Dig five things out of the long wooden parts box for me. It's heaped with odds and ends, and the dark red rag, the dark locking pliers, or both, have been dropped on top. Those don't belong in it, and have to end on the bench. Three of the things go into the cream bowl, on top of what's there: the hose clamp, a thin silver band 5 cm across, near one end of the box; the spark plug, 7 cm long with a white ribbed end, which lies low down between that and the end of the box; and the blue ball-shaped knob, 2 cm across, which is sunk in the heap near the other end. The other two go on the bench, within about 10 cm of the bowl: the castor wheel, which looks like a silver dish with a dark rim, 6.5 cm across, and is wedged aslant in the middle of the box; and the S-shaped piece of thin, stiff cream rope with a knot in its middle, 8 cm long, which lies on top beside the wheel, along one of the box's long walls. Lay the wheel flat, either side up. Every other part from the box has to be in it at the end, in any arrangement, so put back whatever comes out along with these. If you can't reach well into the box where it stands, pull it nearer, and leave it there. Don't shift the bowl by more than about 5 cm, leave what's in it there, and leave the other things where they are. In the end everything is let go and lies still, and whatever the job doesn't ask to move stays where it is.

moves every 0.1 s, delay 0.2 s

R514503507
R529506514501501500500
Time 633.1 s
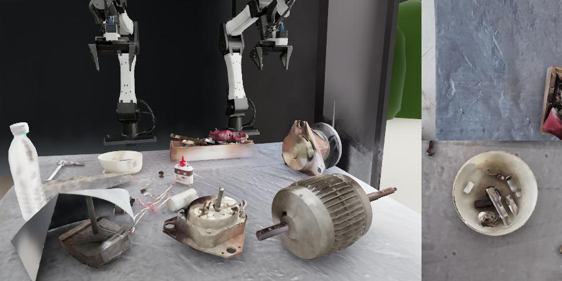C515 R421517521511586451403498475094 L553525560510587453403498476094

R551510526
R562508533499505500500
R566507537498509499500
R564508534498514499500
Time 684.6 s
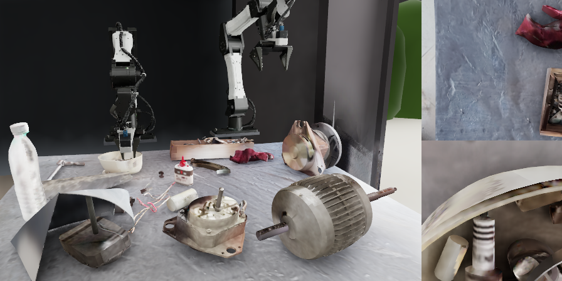C515 R433585502497600498402497483030 L554525560511587453403499476094

R528438518 L529500519500503501500
R548446534 L524500516500506501500
R563454544497501499500 L520500513500507502500
R568469550497503499500 L509498507499507502500
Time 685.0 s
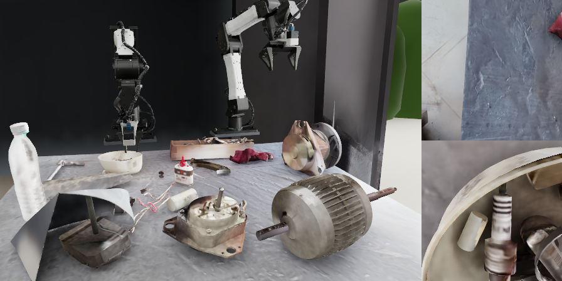C515 R439576505497600498402497480030 L566525567514587454405500470094

R565481552498506499500 L501497502499507502500
R561489552499508499500 L495497498499507502500
R560490549498509499500 L495497498499505502500
R562488546496509498500 L496498499499503502500
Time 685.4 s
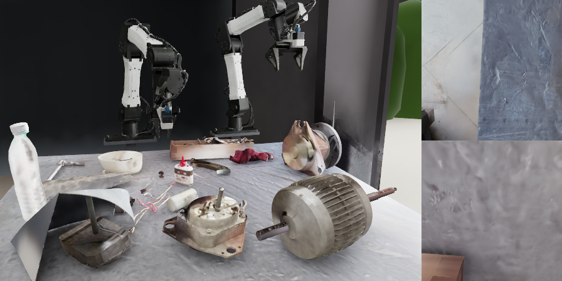C515 R464572520497600497403497474030 L570525569513587453404500473094

R563489544496509498500 L496499499499502502500
R566490540495509498500 L497499499
R569491537495509498500 L498499499
R567494538496509499500
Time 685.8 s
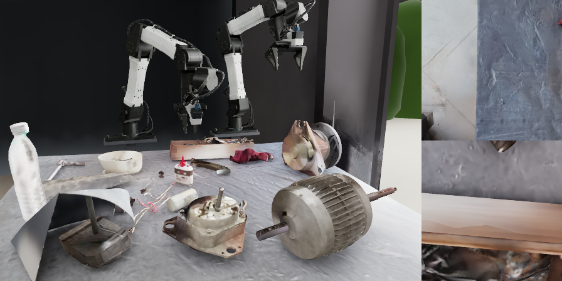C515 R485571537499600495403498474030 L569525569511587452403499476094

R564494538496509500500
R554493534496509501500
R545493529496508502500
R529493521496508503500
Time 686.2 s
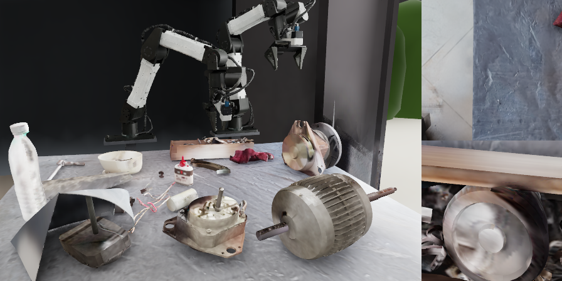C515 R510573551503600494403501475030 L568524569510587452403498476094

R519493514496507503500
R506492506497507504500
R499492501497505503500
R495491498496504503500
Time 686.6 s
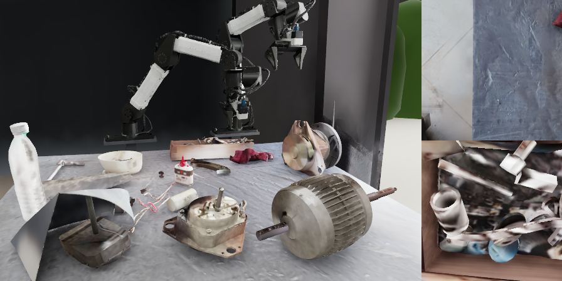C515 R520573557503600493403501478030 L568524569510587452403498476094

R494492498496503503500
R494492498496503503500
R495492498496503502500
R497492499497502502500
